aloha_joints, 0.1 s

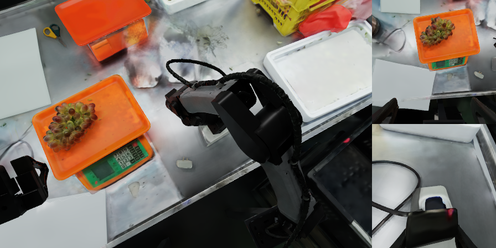R joints 19 134 81 -60 45 111, 345 -216 58, -3 -76 -65, -99 -8 13, 54. L joints 13 76 97 -83 6 12, 274 256 393, 48 0 -88, 0 -100 0, 93. Camera 137 26 729, 33 -14 -93, -39 -92 0
[0.231, 1.331, 1.698, -1.452, 0.106, 0.208, 1.00, 0.335, 2.341, 1.415, -1.045, 0.784, 1.938, 0.58]

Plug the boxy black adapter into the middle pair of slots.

[0.231, 1.331, 1.698, -1.452, 0.106, 0.208, 1.00, 0.333, 2.336, 1.411, -1.038, 0.779, 1.933, 0.13]
